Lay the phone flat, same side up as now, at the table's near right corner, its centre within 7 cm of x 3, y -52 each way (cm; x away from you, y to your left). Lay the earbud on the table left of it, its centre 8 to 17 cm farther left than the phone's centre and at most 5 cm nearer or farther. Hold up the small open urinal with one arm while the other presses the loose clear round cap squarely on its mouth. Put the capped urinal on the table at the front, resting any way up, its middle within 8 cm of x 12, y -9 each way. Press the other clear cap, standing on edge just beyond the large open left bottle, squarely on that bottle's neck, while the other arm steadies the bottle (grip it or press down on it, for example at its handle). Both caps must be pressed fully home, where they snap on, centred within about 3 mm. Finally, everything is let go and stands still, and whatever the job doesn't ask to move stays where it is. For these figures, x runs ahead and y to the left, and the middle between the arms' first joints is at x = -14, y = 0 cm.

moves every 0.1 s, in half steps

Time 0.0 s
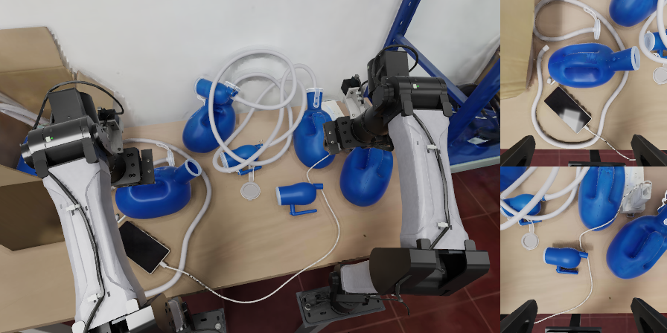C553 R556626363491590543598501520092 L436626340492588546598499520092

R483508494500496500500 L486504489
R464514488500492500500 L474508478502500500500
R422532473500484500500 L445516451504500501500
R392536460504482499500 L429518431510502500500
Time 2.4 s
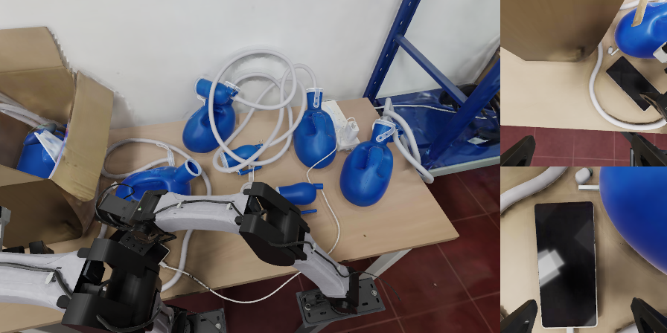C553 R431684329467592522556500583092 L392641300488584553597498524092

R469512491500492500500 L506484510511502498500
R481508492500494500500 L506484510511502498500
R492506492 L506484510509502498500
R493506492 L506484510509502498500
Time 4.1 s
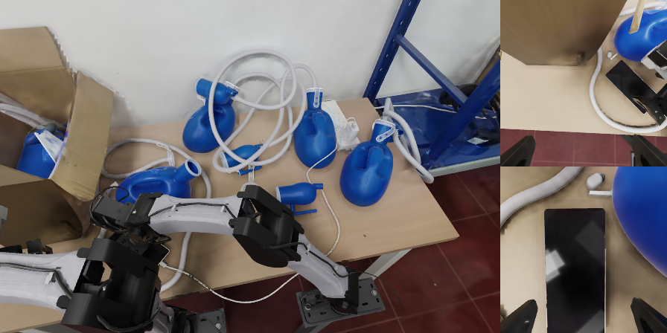C553 R428685328466592521554500584092 L391639301488582556597498524092

L509498504
L509498504
L509498504
L509498504
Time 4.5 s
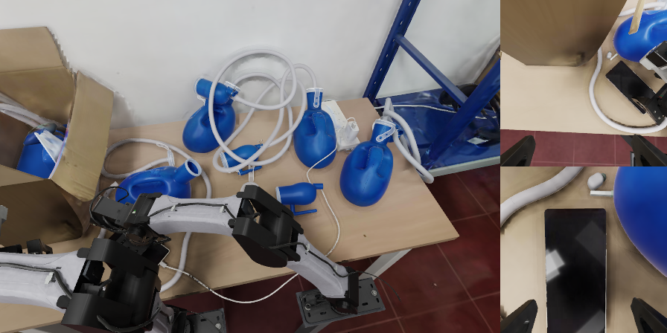C553 R428685328466592521554500584092 L391639301488582556597498524092

L508498502
L508498502
L506500501
L504500501
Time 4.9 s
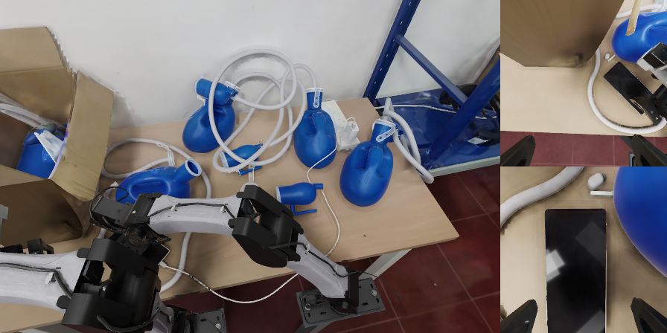C553 R428685327466592521554500584092 L392639302489581557597497523092

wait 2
R487510501
R472520504
R466538505
R471552504500498498500
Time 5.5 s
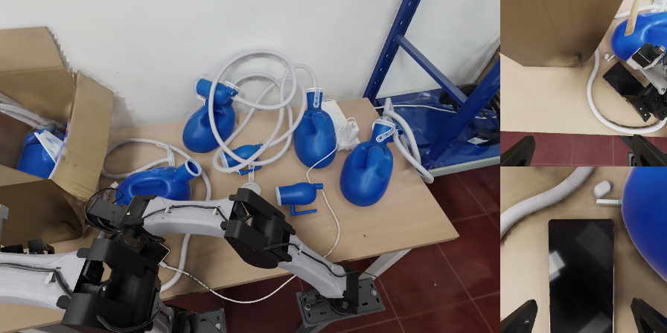C553 R424689328466592521553500585092 L392639302489581557597497523092

R485554501
R489546502
R489532504
R489532504501500506500
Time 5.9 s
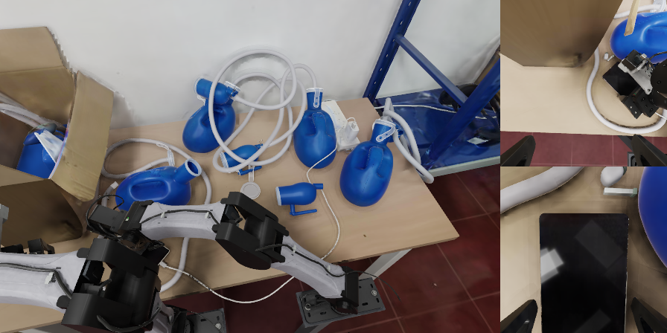C553 R423695328467592521553499585092 L392639302489581557597497523092

R496530501
R498526502
R500522502500500500460
R500518502500500502460
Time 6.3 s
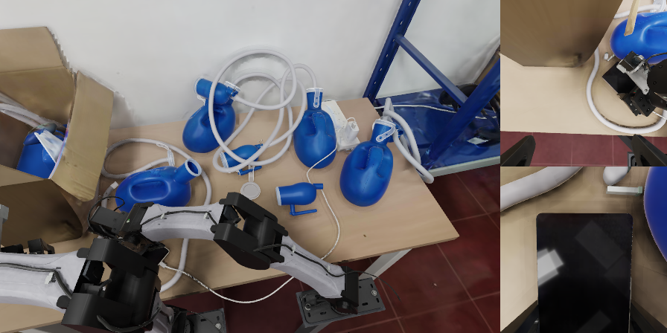C553 R422696328467592521553500585077 L392639302489581557597497523092

R500516502500500502460
R500516502500500502460
R500516502500500500460
R500516502
R500516502
R500516502
R500516502
R500516502
R500516502
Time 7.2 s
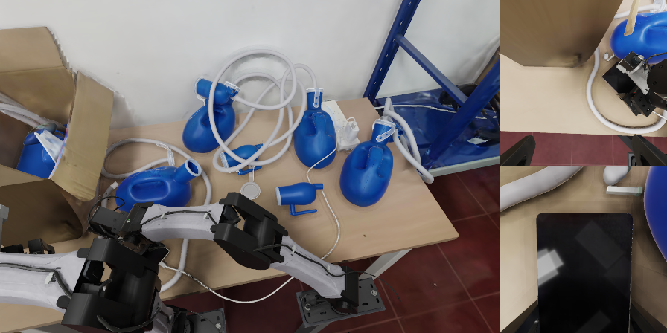C553 R422696328467592521553500585077 L392639302489581557597497523092

R500516502
R502516502
R502516502
R508496500
R515478497
R537434490
R559390484500504500490
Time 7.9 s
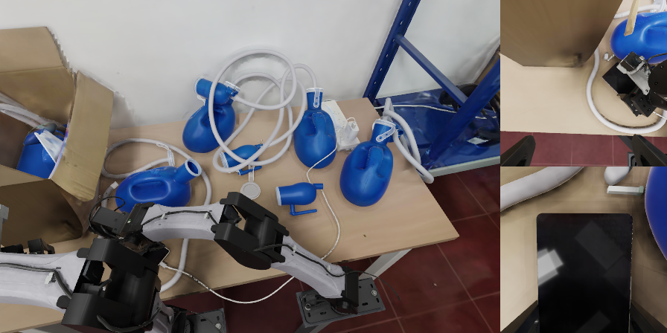C553 R423696328467592520552500585077 L392639302489581557597497523092

R609362487500514500490
R643334494499522504490
R670332510502534511490
R678344529505544515490
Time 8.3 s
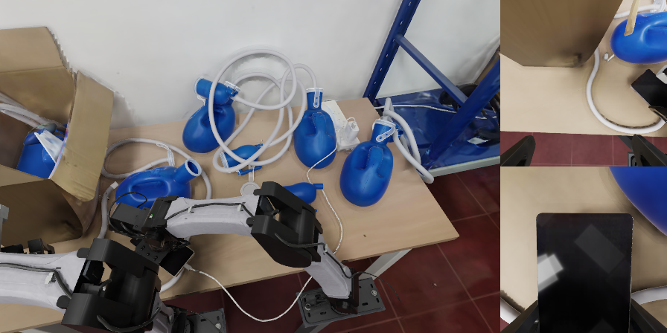C553 R445684323473595519557499582077 L392639302489581557597497523092

R689374543505552513490
R698400549507556508490
R701412546507556506490
R704416540507556504490
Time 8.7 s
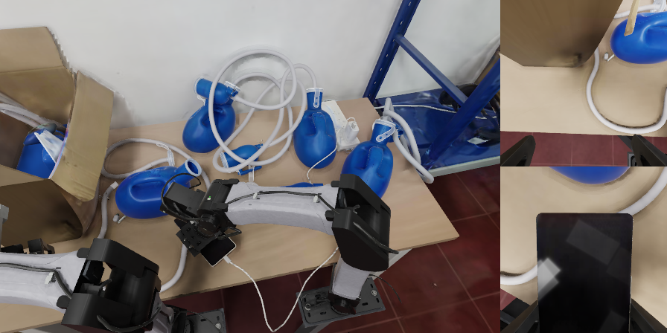C553 R475673329478595524574501567077 L392639302489581557597497523092

R706418539507556504490
R711426536508556502490
R718440533508556500490
R721452528507556497490
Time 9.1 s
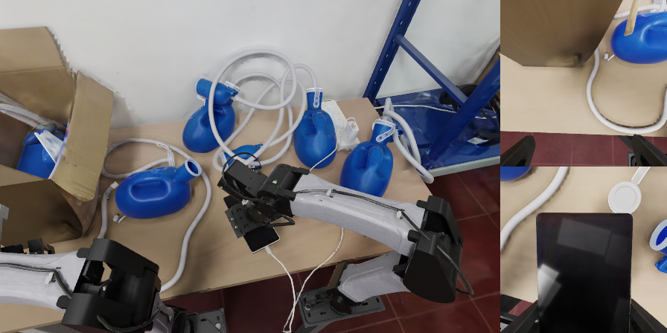C553 R505665336483594530590503543077 L392639302489581557597497523092

R722466522507556495490
R719474517505552495490
R713486510503548495490
R704494505503544495490
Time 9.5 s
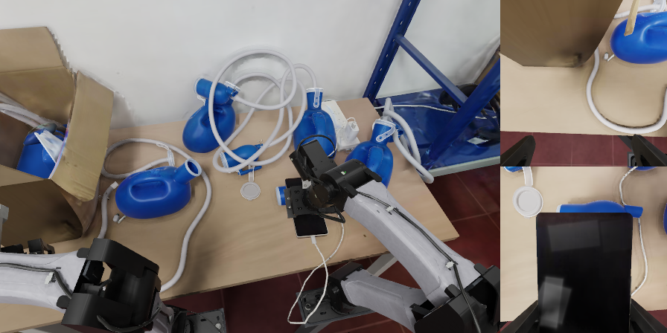C553 R541663343496593535600501507077 L392639302489581557597497523092

R692502503503540497490
R681508505505536497490
R674508511509532498490
R669506524511530496490
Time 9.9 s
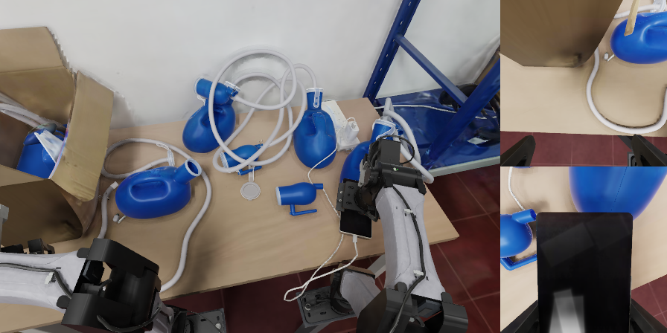C553 R574667343508595530596500473077 L392639302489581557597497523092

R672506537516530493490
R677500545518534492490
R679486553523536487490
R684476558524538483490
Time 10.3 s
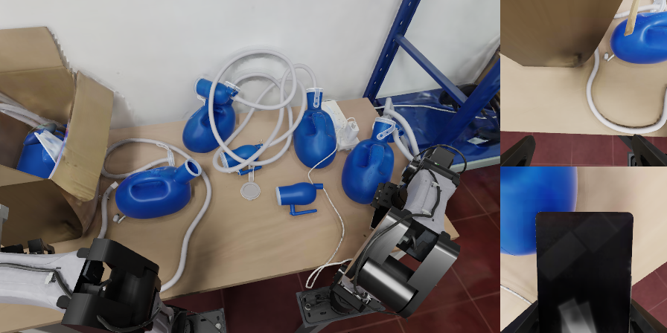C553 R601676346512596525587502451077 L392639302489581557597497523092

R676484559525538479490 L508514512504502499467
R669496553523538480490 L515530526508506500467
R621522539520530482490 L531564556520512502483
R584538529518522481490 L538582580529516508500
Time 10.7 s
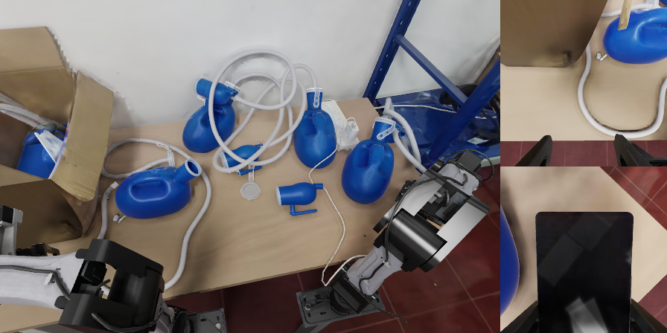C553 R620684351517595525579502439077 L395645304495580560597491521059

R549534521516514481490 L541592601537520516500
R532534513514510485490 L531592611543520520500
R530524511511510486490 L524592616548518523500
R530516511511508486490 L519590621550516523500
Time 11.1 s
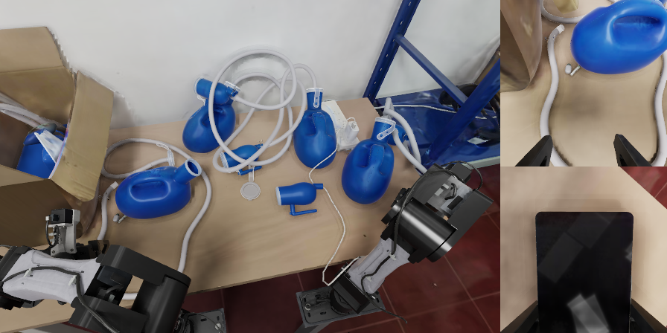C553 R623695353520594527578502437077 L410669320507568573599485505059

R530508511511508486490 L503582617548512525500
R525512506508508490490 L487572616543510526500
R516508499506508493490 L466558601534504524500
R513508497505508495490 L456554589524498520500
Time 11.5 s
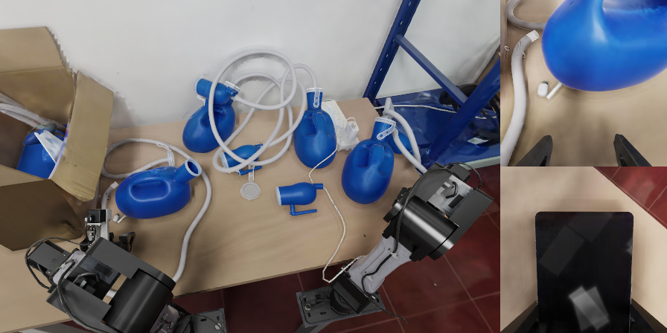C553 R625696355524592530578501437077 L415685333511558581599487495059

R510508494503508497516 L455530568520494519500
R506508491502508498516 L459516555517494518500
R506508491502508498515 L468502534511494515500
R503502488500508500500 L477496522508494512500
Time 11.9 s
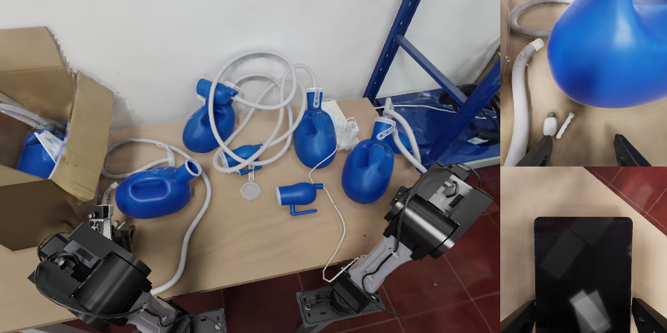C553 R626697356526591532578500437092 L411690341508553585600492495059

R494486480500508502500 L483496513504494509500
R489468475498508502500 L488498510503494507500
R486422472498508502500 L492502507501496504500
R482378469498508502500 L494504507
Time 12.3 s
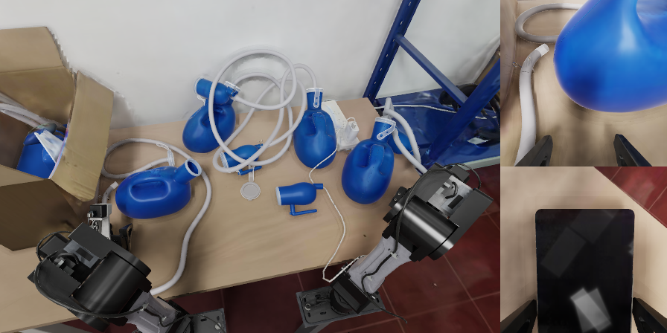C553 R624695354524592530578501437092 L410689342507551586600494495059

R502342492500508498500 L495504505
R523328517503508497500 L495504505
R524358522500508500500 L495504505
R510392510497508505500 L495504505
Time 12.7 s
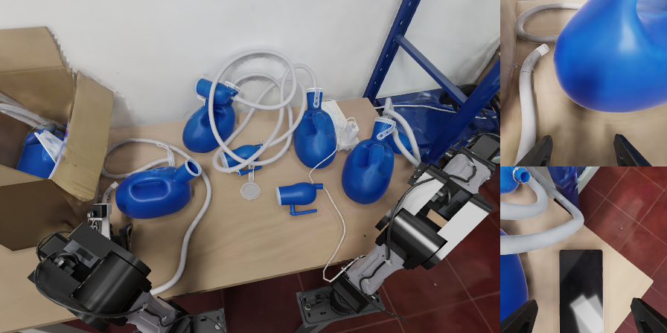C553 R631671360529589535577500436092 L410689342507551586600494495059

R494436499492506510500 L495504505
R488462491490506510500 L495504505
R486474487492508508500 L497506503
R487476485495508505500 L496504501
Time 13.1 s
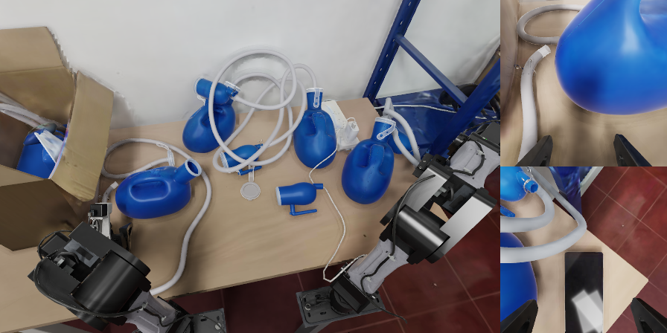C553 R631667361525591532577501436092 L409690343506551586600495496059

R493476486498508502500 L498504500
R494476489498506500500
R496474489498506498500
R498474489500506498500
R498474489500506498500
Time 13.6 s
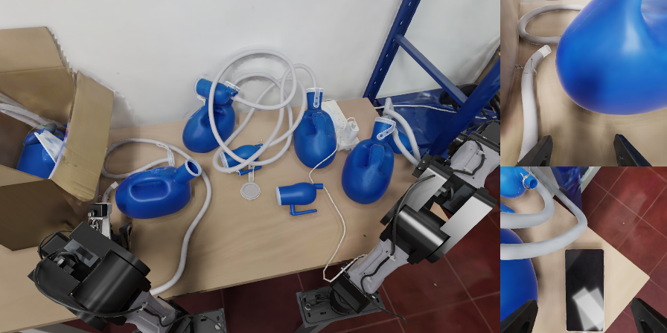C553 R630667361524592532577502436092 L409690343505551586600496496059

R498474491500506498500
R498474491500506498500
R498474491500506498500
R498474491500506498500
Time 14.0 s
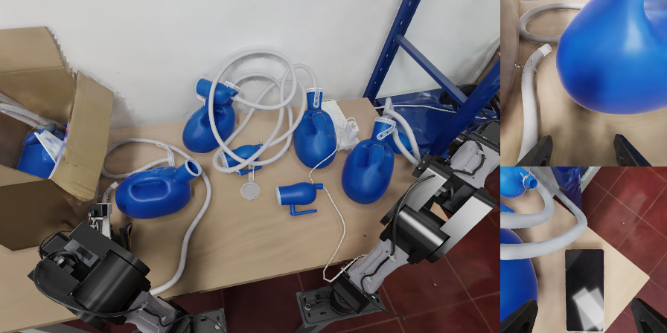C553 R630667361524592531577502436092 L409690343505551586600496497059

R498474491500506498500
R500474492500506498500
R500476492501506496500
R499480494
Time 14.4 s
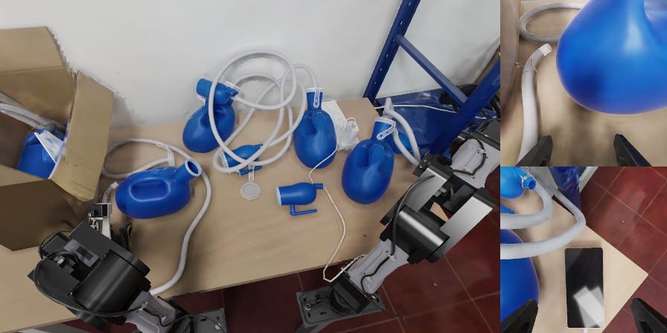C553 R630666360524592530576502435092 L409690343505551586600496497059

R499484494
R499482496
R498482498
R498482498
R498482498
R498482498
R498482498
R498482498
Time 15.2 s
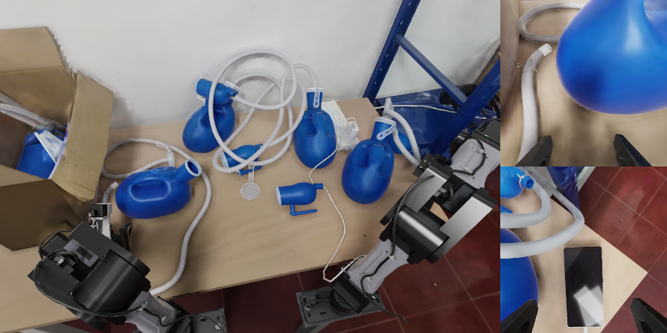C553 R630666360525592530575501434092 L409690343505551586600496497059

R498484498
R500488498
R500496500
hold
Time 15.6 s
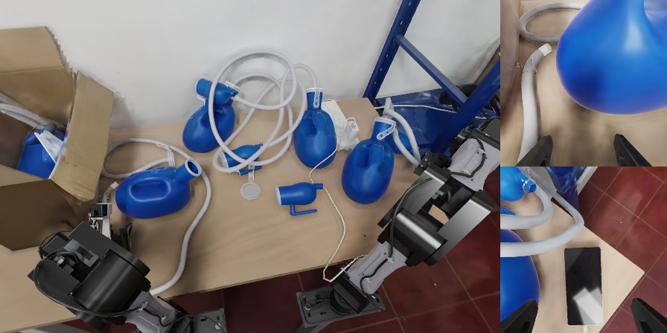C553 R630664360526592531575501434092 L409690343505551586600496497059

hold
L499494484
L499488469498500500500
L500484434496500499500
L502476408494502501500
L506480407497506503500
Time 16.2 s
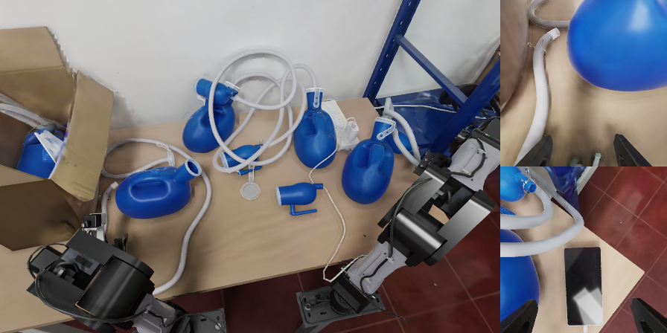C553 R630664360526592531575501434092 L407691332502555583600494502059

L514492419498510502500
L516496444500512502500
L513492460502512502500
L512488480504512501500
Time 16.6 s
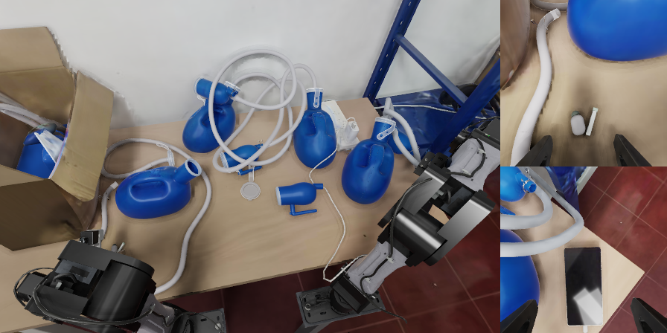C553 R630664360526592531575501434092 L408692323502558582600496500059

L508484492506510501500
L506484499506508499500
L502482500507504497500
L500482500507504497500
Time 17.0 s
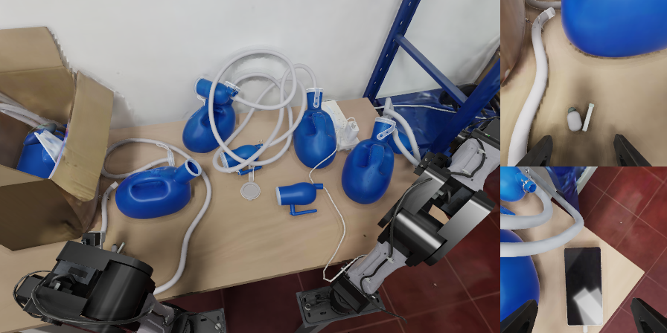C553 R630664360526592531575501434092 L409692322504558581600497498059

L500482500507502497500
L500482500507502497500
L500482500507502497500
L500482500507502497500
L500482500507502497500
L500482500507502497500
L500482500507502497500
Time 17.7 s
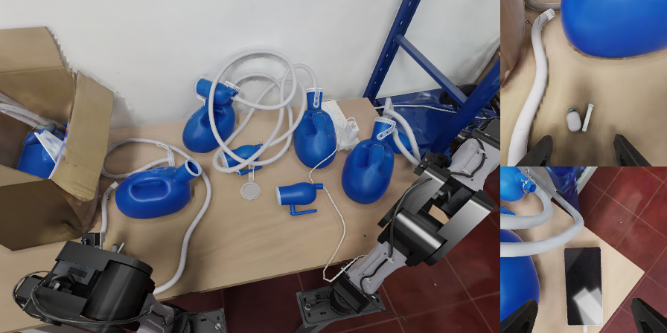C553 R630664360526592531575501434092 L409692322504557582600497497059

L500484500505502497500
L500488500
L502494500
hold
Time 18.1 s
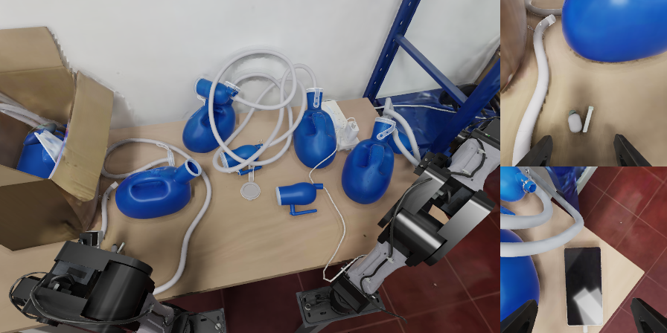C553 R630664360526592531575501434092 L409691322505556583600496496059

hold
hold
L499506512502492500500
L499514524502484500500
L499524533500478500500
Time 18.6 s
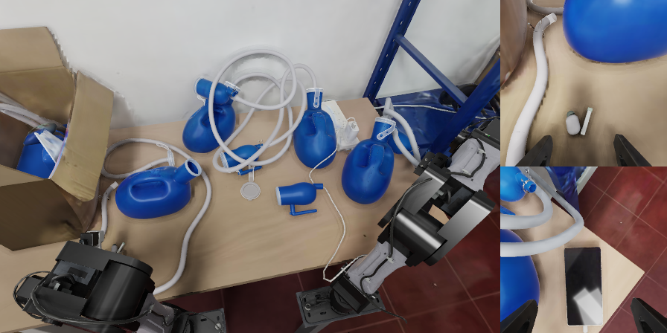C553 R630664360526592531575501434092 L410692324505555583600493499059

L494526538499474504500
L479520532498476508500
L470514526499480512500
L467514521499484512500
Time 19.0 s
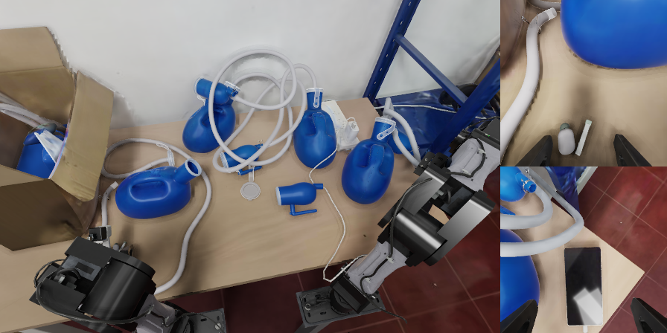C553 R630664360526592531575501434092 L410696328499555584600493505059

L476522517498488508500
L486520509497490505500
L491516504497492503500
L494516499495492503500
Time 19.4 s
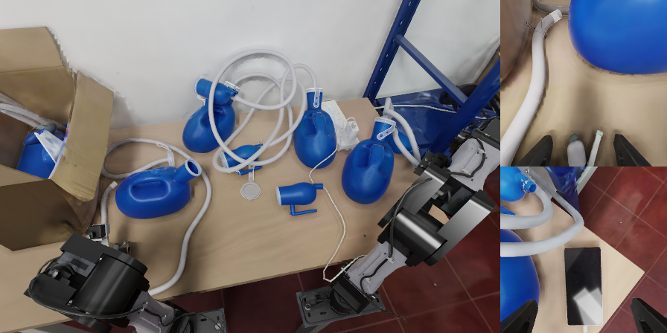C553 R630664360526592531575501434092 L408696330497554584600495507059

L497516497496492501500
L498516498494492501495
L498516498494492501495
L501516496494492501492
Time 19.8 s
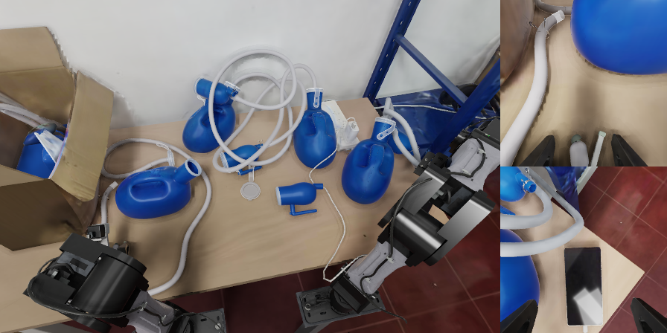C553 R630664360526592531575501434092 L408696330496554584600496507053

L500514498494494501492
L502514498494494501492
L503514497494494499492
L503514497496494499492
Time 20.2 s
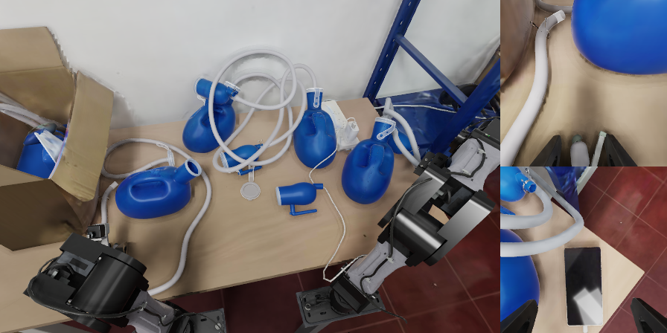C553 R630664360526592531575501434092 L408696331496554584600496508041

L503514497496494499492
L503514497496494499492
L503514497496494499492
L503514497496494499492
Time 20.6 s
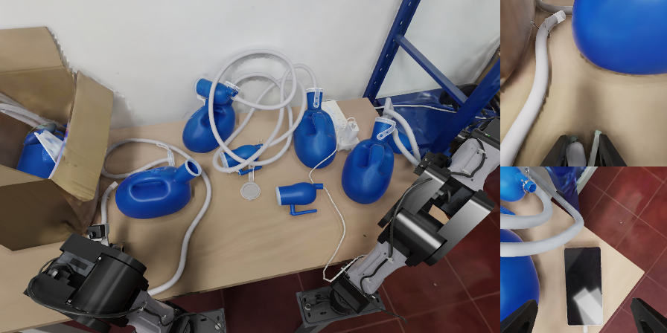C553 R630664360526592531575501434092 L408697331495554584600496508030

L503514497494494499492
L503514497494496499492
L503514497494498499495
L503514495494498499495
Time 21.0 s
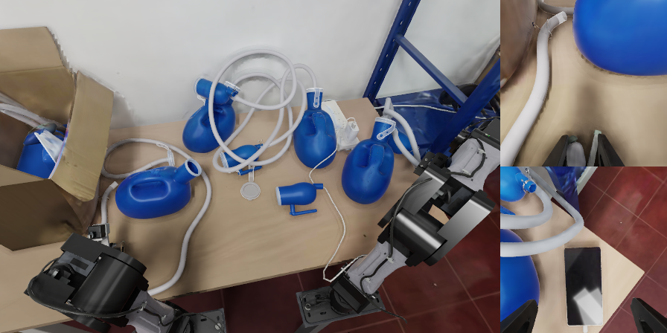C553 R630664360526592531575501434092 L408697331494553585600497509028

L503514495492498498506
L503514495493498496500
L503514495493498496500
L503514495493498496500
L503514495493498496500
L503514495493498496500
L503512495493498496500
L503512495494498499500
L504494493494498499500
L506474491494498499500
L523436489494498499500
L535398489
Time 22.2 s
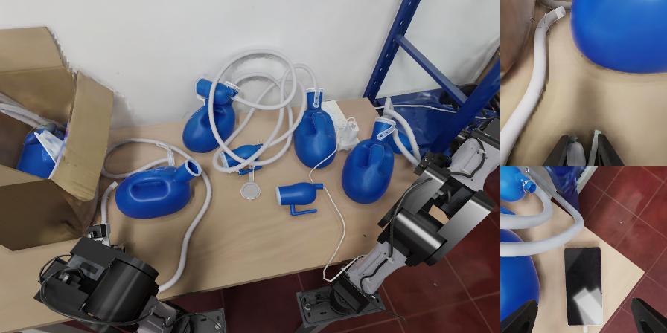C553 R630664360526592531575501434092 L410693329494556582599495511028

L571372501
L607370507
L645386513501506494500
L662406509497508487500
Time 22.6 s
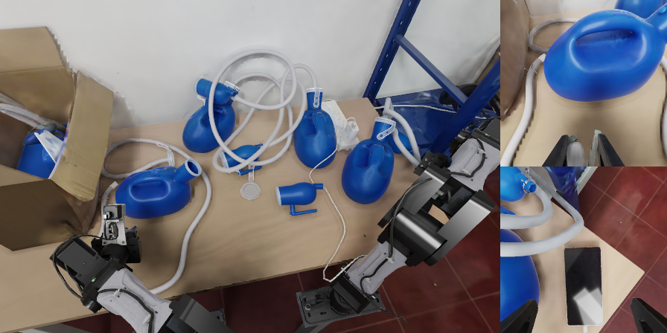C553 R630664360526592531575501434092 L428672333495553585600503503028

L672436507494518482500
L668450508491526484500
L663450515494536490500
L657444524499542496500
